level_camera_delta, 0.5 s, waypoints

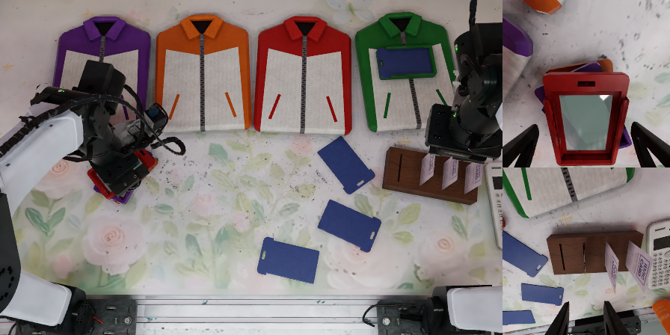R 304 732 261, 5 100 1, 97 -4 -24, 33. L -250 830 268, 0 100 1, 65 1 -76, 90. Camera 872, -1 95 30, 100 1 0

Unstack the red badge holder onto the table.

R495511499498494506499 L500500500500500500501
